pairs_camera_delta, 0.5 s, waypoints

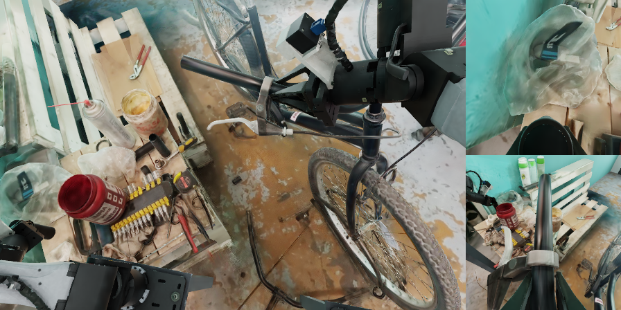R 77 -104 447, -79 -6 61, 33 -88 34, 25. L -542 192 720, -42 -20 89, 74 -65 20, 35. Camera 827, -8 -40 -91

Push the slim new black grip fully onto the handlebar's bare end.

R: rotation rx=-0.1 ry=+0.0 rz=+0.0 grip=-25 | L: position x=+11 y=-101 z=-139 rotation rx=+0.6 ry=+16.9 rz=+0.6 grip=-35
